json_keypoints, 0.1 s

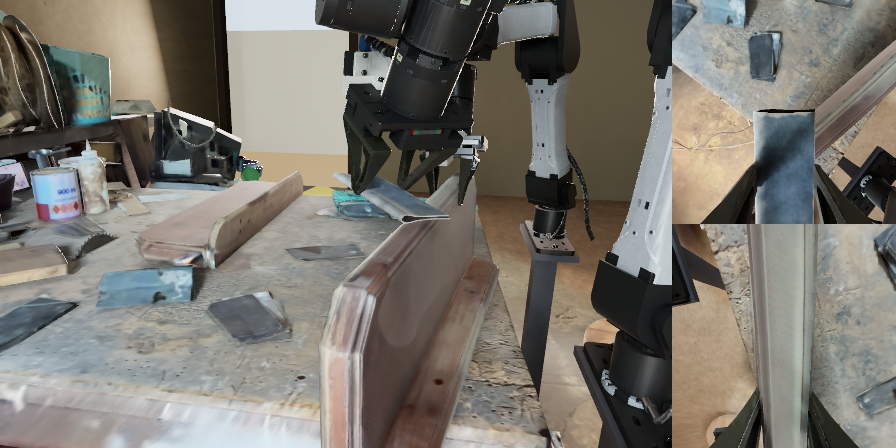R 214 47 173, 0 24 -97, 98 -18 -4, 37. L 280 317 250, 31 -35 -88, -78 -63 -3, 51. Camera 220 812 354, 20 -94 -29, -98 -21 0
{"right": {"points": [213.6, 18.5, 289.0, 186.1, 52.5, 173.7, 241.9, 42.4, 171.4]}, "left": {"points": [242.1, 359.7, 355.3, 252.2, 295.2, 248.6, 307.1, 339.3, 250.5]}}

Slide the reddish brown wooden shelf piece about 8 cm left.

{"right": {"points": [220.9, 46.2, 308.6, 206.6, 93.6, 196.6, 254.1, 84.9, 197.3]}, "left": {"points": [242.2, 359.6, 355.3, 256.3, 298.4, 248.8, 303.0, 335.9, 250.3]}}
